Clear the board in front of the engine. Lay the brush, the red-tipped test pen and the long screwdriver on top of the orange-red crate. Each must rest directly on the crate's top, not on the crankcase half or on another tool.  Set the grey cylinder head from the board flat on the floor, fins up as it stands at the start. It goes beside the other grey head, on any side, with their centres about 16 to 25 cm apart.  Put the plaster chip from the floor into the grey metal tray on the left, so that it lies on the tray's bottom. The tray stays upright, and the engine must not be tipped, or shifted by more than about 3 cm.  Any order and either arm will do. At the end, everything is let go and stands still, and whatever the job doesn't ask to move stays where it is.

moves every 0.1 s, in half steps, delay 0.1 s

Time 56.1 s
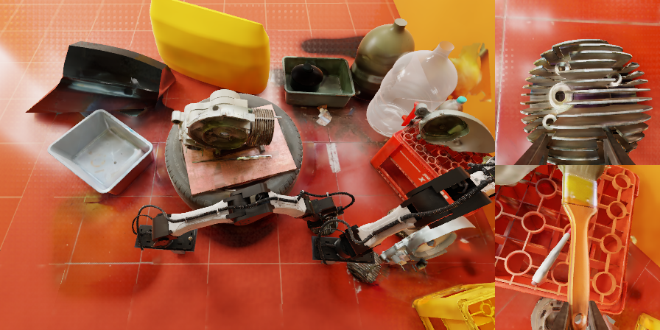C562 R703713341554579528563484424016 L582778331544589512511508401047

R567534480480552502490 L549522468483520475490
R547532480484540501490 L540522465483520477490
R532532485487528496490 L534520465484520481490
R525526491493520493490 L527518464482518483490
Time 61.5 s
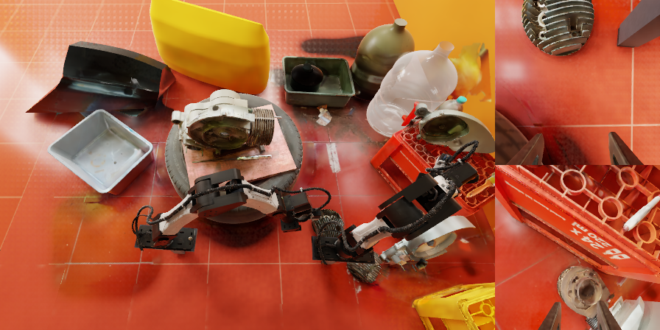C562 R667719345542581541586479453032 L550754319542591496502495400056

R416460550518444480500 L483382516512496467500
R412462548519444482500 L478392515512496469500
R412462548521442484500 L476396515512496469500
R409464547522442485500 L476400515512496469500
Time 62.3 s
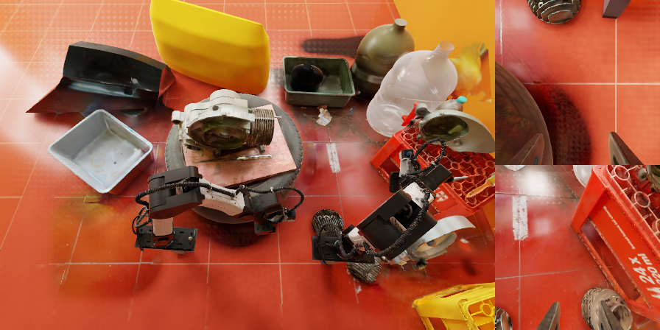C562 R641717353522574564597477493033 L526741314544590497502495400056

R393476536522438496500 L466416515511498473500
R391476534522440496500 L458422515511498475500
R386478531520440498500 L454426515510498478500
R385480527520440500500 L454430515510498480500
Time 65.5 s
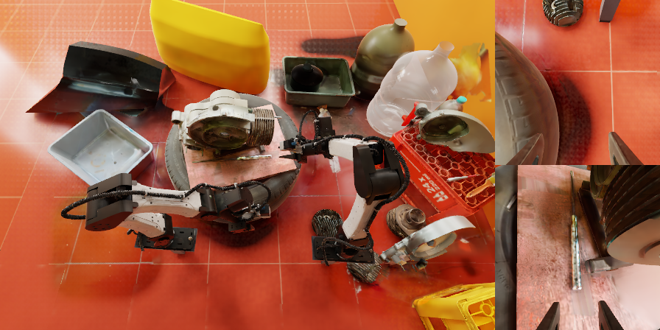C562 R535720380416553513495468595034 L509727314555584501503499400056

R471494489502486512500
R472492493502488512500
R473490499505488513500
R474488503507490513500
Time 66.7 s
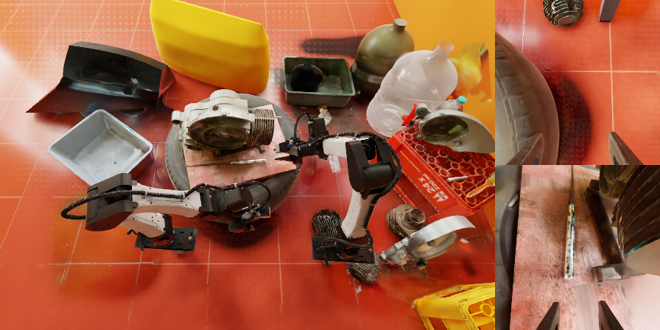C562 R531724379415552509491468594034 L509727314555584501503499400056

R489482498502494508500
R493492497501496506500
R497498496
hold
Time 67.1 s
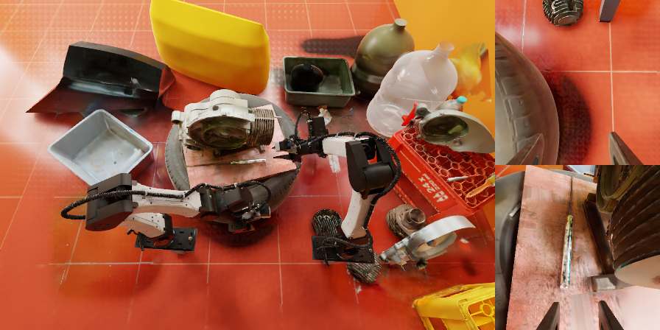C562 R529721380412548508490466594034 L509727314555584501503499400056

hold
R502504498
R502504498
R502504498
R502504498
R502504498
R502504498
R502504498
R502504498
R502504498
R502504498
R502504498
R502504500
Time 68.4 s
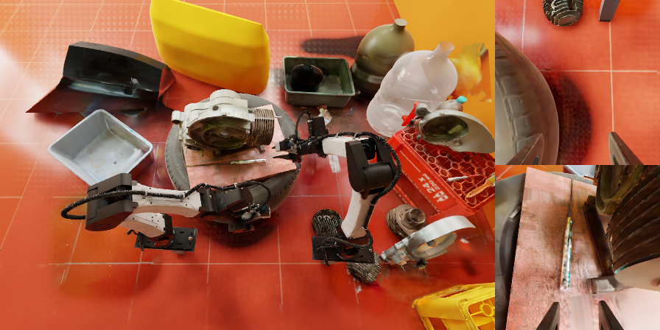C562 R529721379412547507490467594034 L508727314555584501503499400056

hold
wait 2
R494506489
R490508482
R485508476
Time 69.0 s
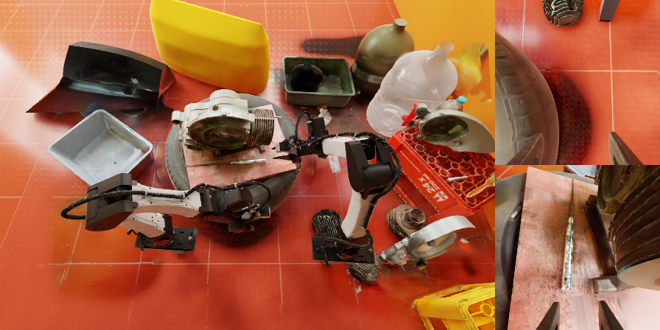C562 R529722378412548507489467594034 L508727314555584501503499400056

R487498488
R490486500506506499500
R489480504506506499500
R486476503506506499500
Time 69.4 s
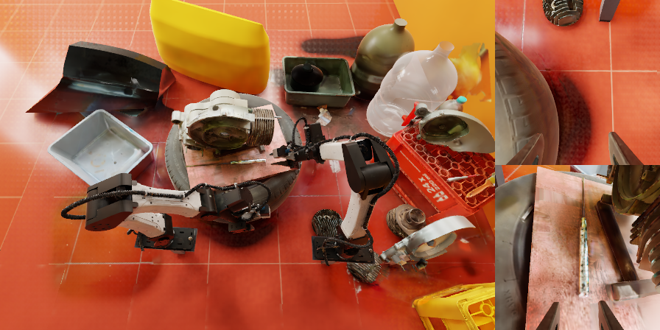C562 R527725374412548505488469594034 L508727314555584501503499400056

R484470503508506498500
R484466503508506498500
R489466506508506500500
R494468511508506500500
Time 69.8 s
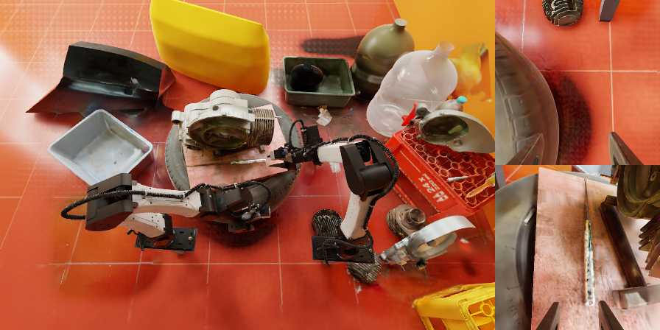C562 R524725372413549505488470595034 L508727314555584501503499400056

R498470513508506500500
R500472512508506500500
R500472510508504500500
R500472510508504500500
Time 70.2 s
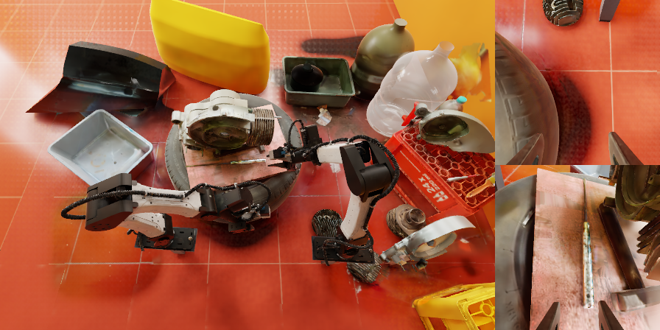C562 R524725373413549506489469595034 L508727314555584501503499400056

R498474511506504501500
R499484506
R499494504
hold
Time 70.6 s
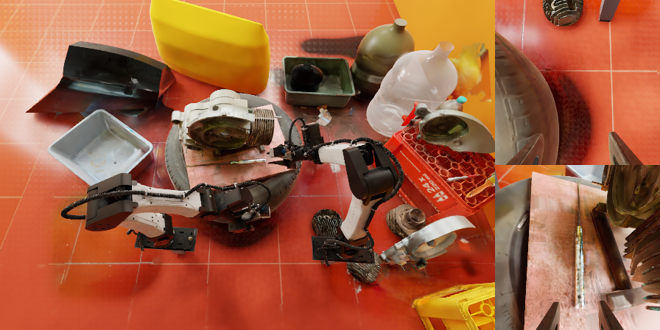C562 R524722374413548509491467594034 L508727314555584501503499400056

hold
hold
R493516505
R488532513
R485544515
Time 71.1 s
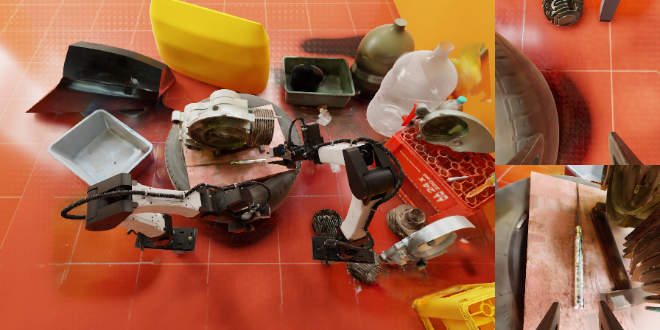C562 R523721374413548509491466594034 L508727314555584501503499400056

R485556517
R487554519
R490544520
R490538522
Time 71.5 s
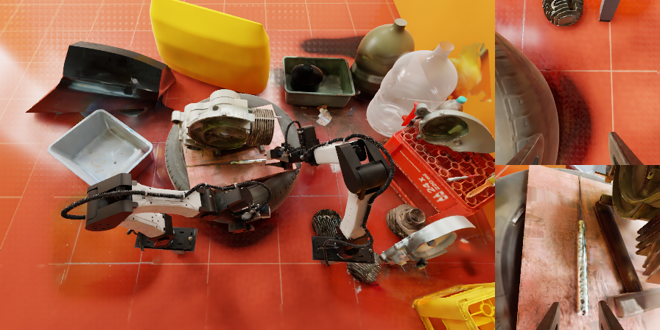C562 R522728375413548508491467594034 L508727314555584501503499400056

R491536524
R488538523
R490540520
R491534516
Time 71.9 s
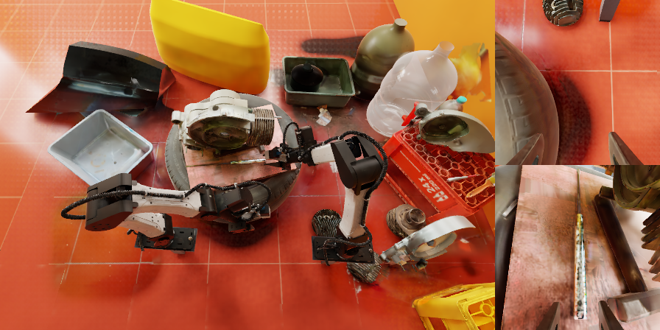C562 R520731377413548509491466594034 L508727314555584501503499400056

R494526511
R496518509
R498516509
R498518509500500498466
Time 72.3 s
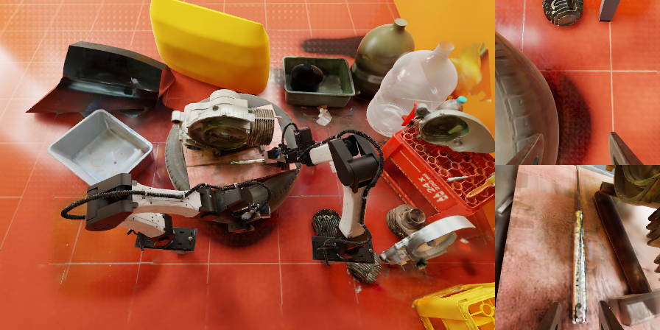C562 R520733378413548509491466594034 L508727314555584501503499400056

R500518508500500498466
R499516504500500498486
R502516500498500498489
R503516495496500499489
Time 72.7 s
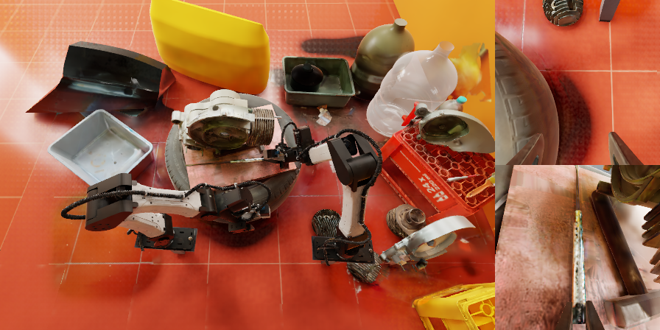C562 R519733379413547510491464593012 L508727314555584501503499400056

R503516493496500499489
R513504491495500497490
R520492490493500497490
R536480485493500497490
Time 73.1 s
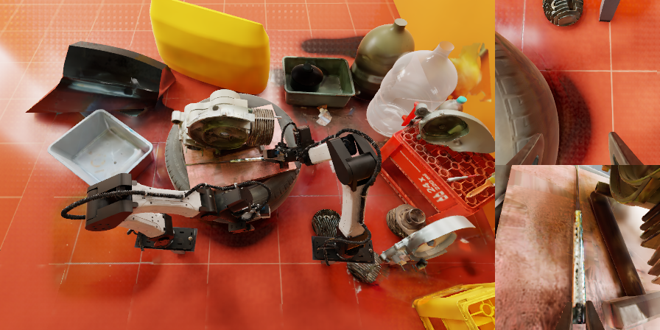C562 R519733380412547510491463593012 L508727314555584501503499400056

R547466478493500497490
R566452472493500497490
R573438467
R568432464
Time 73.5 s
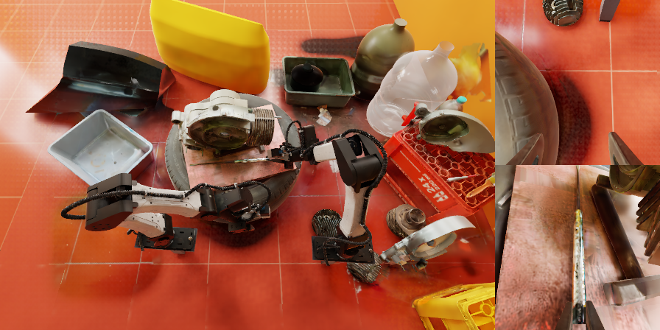C562 R527731379414551510492468595012 L508727314555584501503499400056

R560428463503494505490
R534438467504492509490
R514446471504490511490
R499452474505490513490
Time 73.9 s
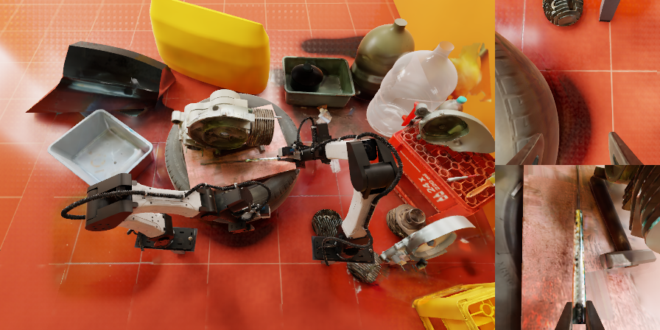C562 R535728377416554511493469595012 L508727314555584501503499400056

R495452476505490515490
R496450480507492515490
R496450482507492515490
R495452487507492515490
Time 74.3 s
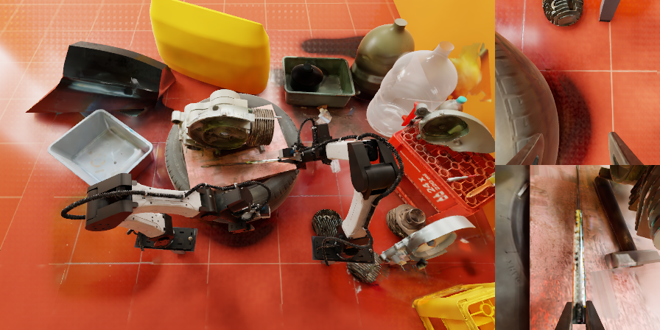C562 R535728375416554510491469595012 L508727314555584501503499400056

R495460493505494513490
R495476495502496510490
R495490497499498506490
R498498498
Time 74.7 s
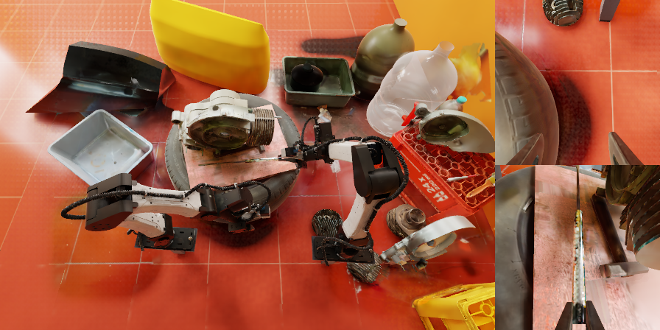C562 R534722374413549509491466594012 L508727314555584501503499400056

hold
hold
hold
hold
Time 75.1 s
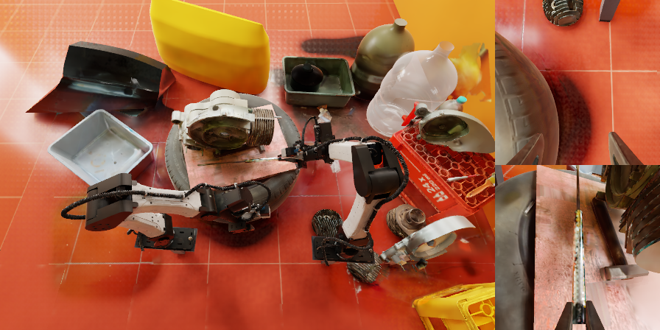C562 R534722374413548508491466594012 L508727314555584501503499400056

R505486485502506502490
R509468465505510505490
R515438442510518510490
R516412436519524514490
R517400433522528516490
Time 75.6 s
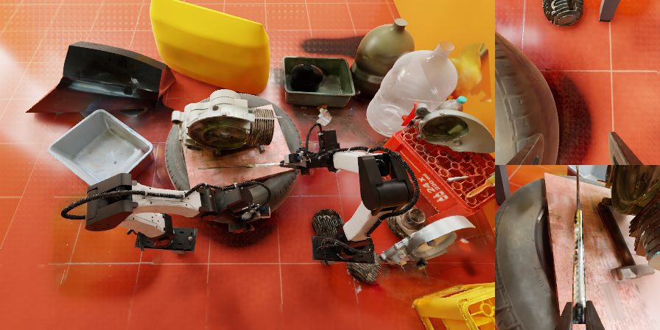C562 R536718364412546512496466594012 L508727314555584501503499400056

R520398435522532518490
R521400441518534517490
R523406440516536517490
R525410442511538516490
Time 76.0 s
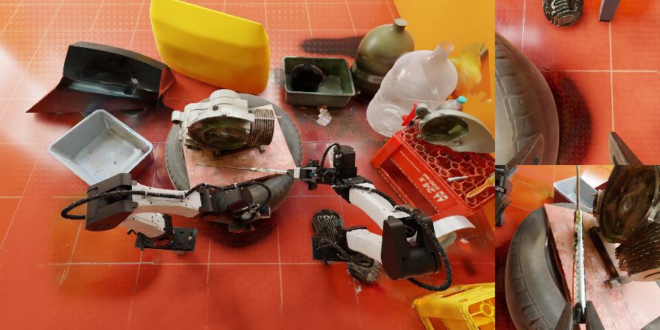C562 R539701348410533528510454588012 L508727314555584501503499400056

R528422435505540515490
R527436450496540513490
R525450462490540510490
R520458500486540519490
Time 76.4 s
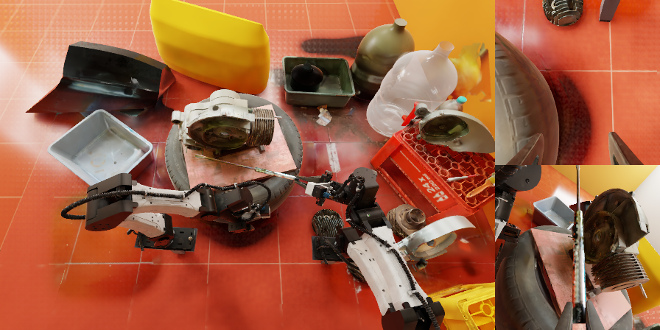C562 R542682332410516541525443578012 L508727314555584501503499400056

R521452533487544529490
R526434558497548537490
R533422571506552542490
R556416576513562536490
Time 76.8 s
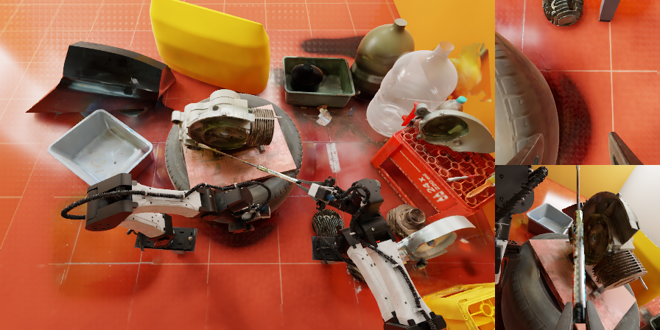C562 R542681332413512548538453580012 L508727314555584501503499400056

R576408574518568531490
R592406571521574524490
R604410571519578523490
R610408568518578521490
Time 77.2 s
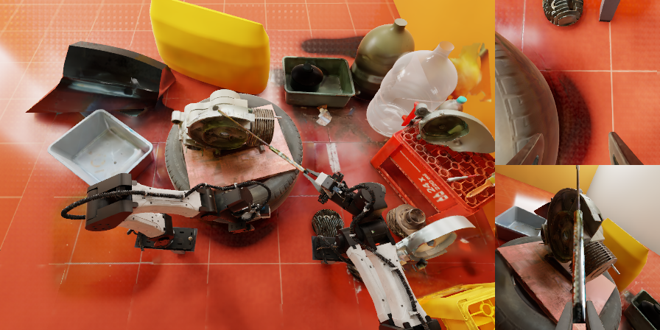C562 R550676340427504569561459567012 L508727314555584501503499400056

R615402563520578520490
R617398556520578518490
R617400552520576518490
R620406549520576518490
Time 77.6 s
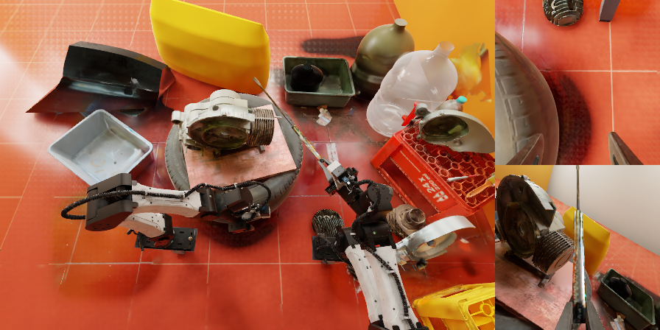C562 R562671347449500586579461547012 L508727314555584501503499400056

R622414549520578518490
R625416544522578518490
R626408538526578517490
R631402531530580516490
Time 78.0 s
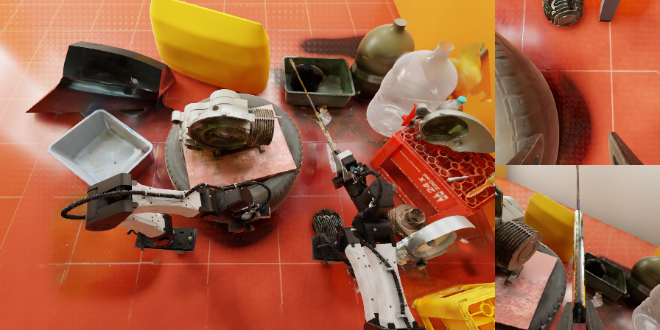C562 R573672353471504595589466529012 L508727314555584501503499400056

R604398518533564512490
R605396514535564511490
R611400512538568515490
R625404514536574519490
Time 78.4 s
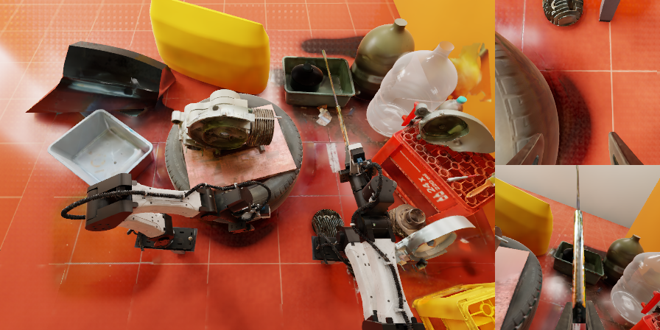C562 R585672358495505600595468506012 L508727314555584501503499400056

R631412510537578521490
R634420506539578523490
R631426500541578522490
R632436496541578520490
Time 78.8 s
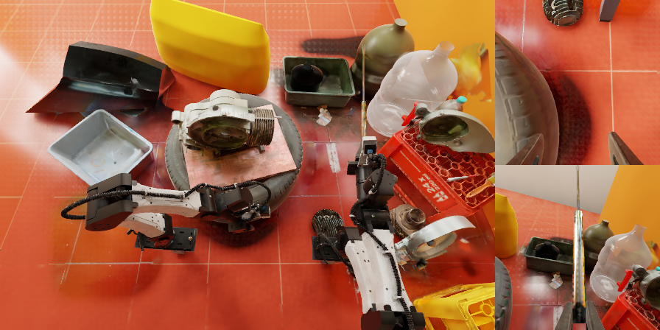C562 R599672362522505597595475480012 L508727314555584501503499400056

R629450490539578521490
R628462487537578521490
R625466485536578519490
R625466481538578517490
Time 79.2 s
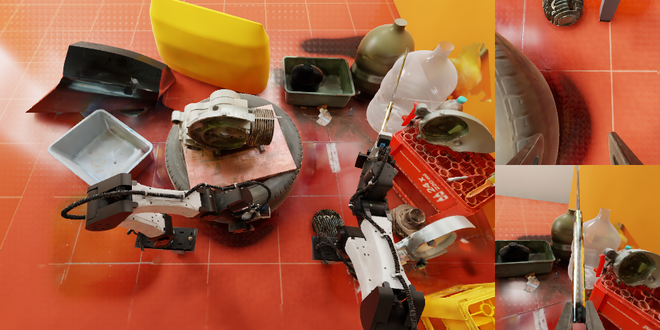C562 R611676364544506589589482458012 L508727314555584501503499400056

R624466477538578517490
R620466476540578514490
R617458474542578514490
R616452479543578512490
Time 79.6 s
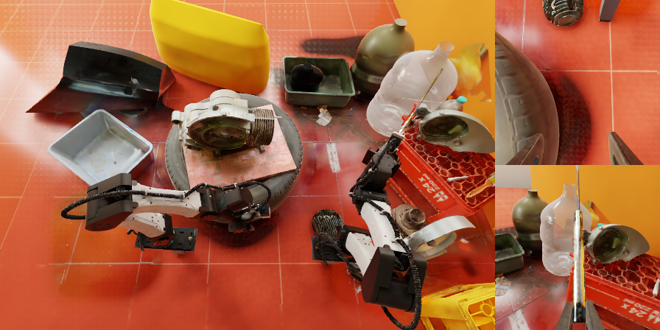C562 R627687365568516571573488433012 L508727314555584501503499400056

R616444481545580509490
R615442483544580505490
R613452481542580504490
R610462478538580505490
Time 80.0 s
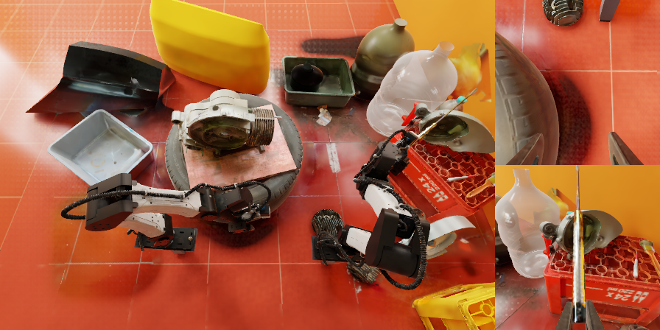C562 R640690366582520554556494417012 L508727314555584501503499400056

R608470478536580505490
R602480479529580504490
R596494483524580505490
R589510484518580507490
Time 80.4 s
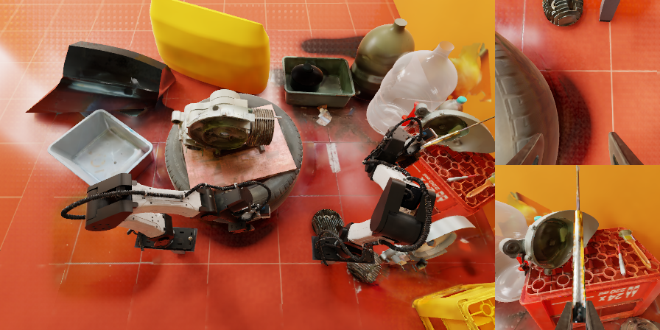C562 R654691368592524532531505405012 L508727314555584501503499400056

R584520489508572509490
R578526490502564510490
R571532496494558511490
R564536501490554512490
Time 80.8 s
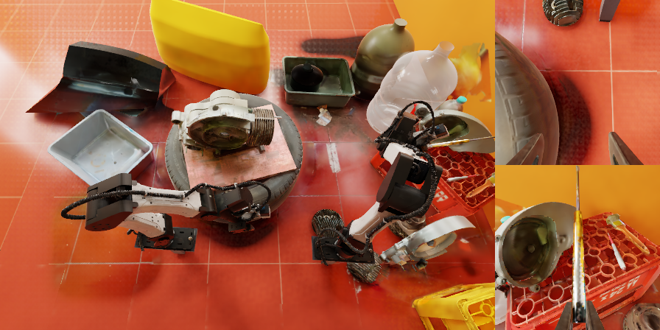C562 R667698374592537510506511401012 L508727314555584501503499400056

R558538507486550511490
R555542507484548509490
R553544508480546510490
R548544507479542508490
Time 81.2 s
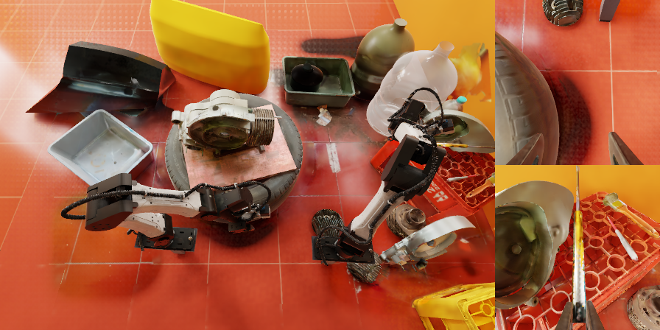C562 R675705381587549497491509401012 L508727314555584501503499400056

R536550497478536504490
R525554483477530498490
R518544476478524492490
R517536474481518487490
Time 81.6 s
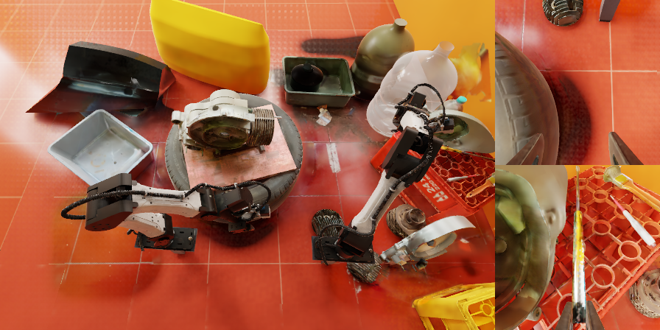C562 R679715386580559486480504402012 L508727314555584501503499400056

R518524476484516483490
R515528474484514483490
R515536473482514483490
R515538473480514484490
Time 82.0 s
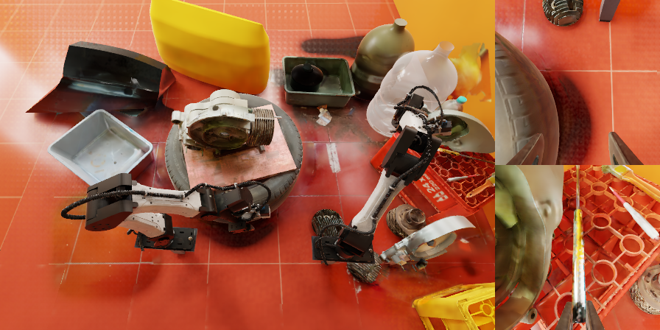C562 R680718386579559485478505403012 L508727314555584501503499400056

R515542473480512484490
R513544471480512484490
R513544471480512484490
R513542471479512486490
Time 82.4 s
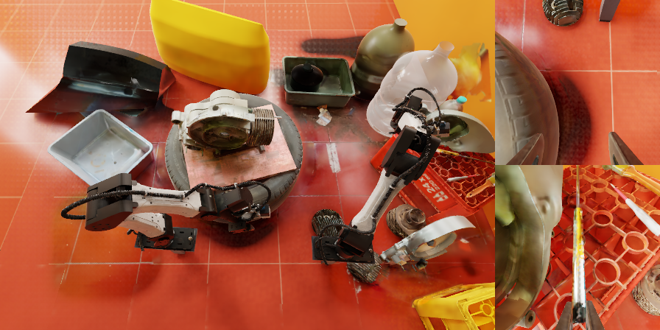C562 R680720386580558485477505403012 L508727314555584501503499400056

R511538471479512486490
R511532471479512486490
R511526471481512486490
R511522471481512486490
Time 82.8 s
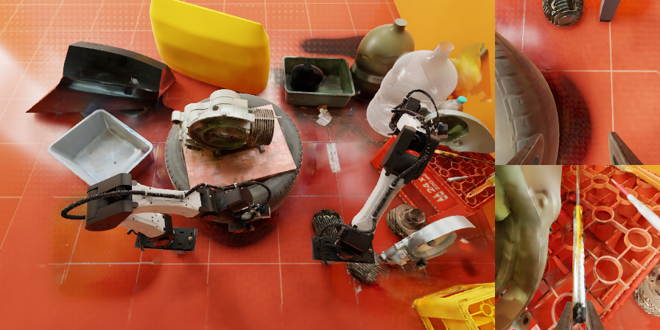C562 R680722386580558484477504403012 L508727314555584501503499400056

R511522471481510486490
R511522471481510486490
R511516471483510485490
R509504474485510487490
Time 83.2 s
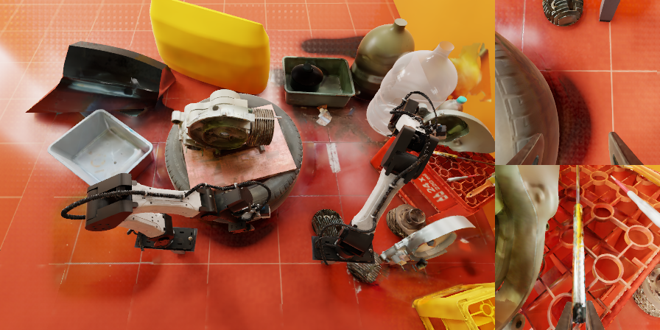C562 R680725386580557482476503403012 L508727314555584501503499400056

R507502476485508489490
R506502478486506491490
R504502481488504492490
R505502483488504492490
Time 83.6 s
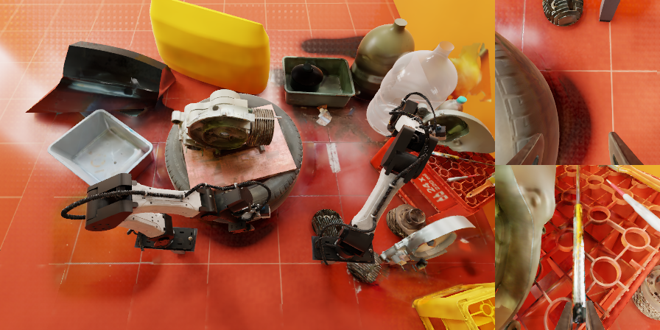C562 R681725385581555480474503403012 L508727314555584501503499400056

R503502483489504494490
R502502487491502496490
R500502490491502498490
R500502492494500499490
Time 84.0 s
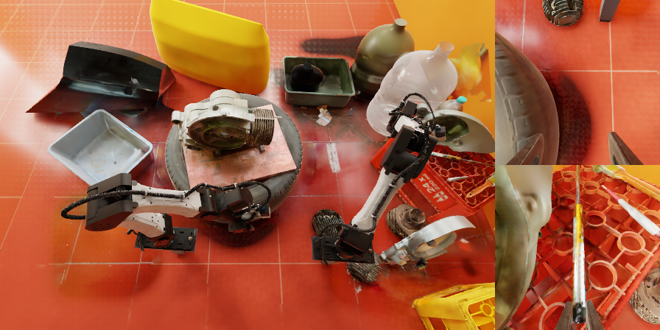C562 R682725384582552478473501404012 L508727314555584501503499400056

R499502494
R499502496
R497502496
R498502498
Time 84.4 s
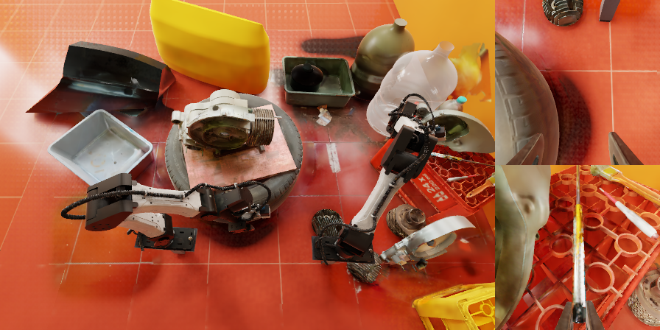C562 R682725383583551476472500404012 L508727314555584501503499400056

hold
hold
hold
R498502498498498502518
R498502498498500502518
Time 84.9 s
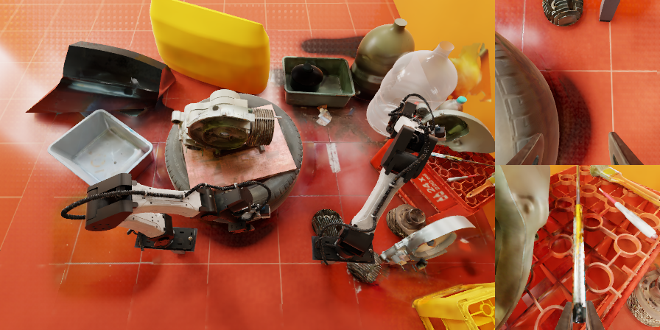C562 R682725383583550476472500404013 L508727314555584501503499400056

R498502500498500502515
R502488510
R502486512506500499500
R502488512506500499500
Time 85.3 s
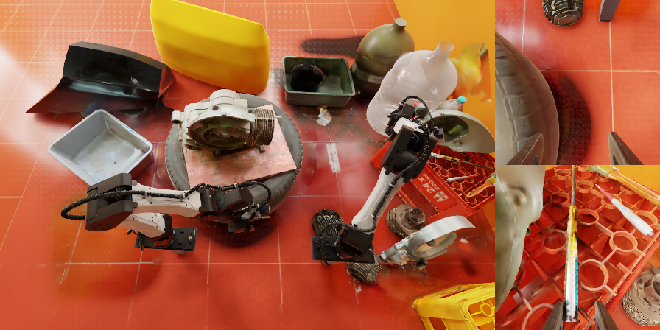C562 R681727381582551474472496404028 L508727314555584501503499400056

R500466512506500499500
R496444513508500498500
R491424514507500496500
R480408514507500496500
